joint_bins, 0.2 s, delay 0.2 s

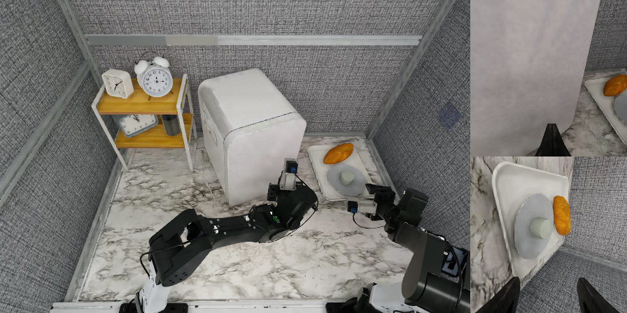R joints -29 81 30 18 -30 -107, 358 -402 116, 87 9 -48, 48 4 88, 60. L joints -62 113 80 11 -57 -17, 361 -89 224, 98 -6 -20, -7 -100 -3, 0. Camera -121 68 894, 64 -1 -77, 0 -100 0

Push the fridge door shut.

128 128 128 128 128 128 166 128 128 128 128 128 128 0
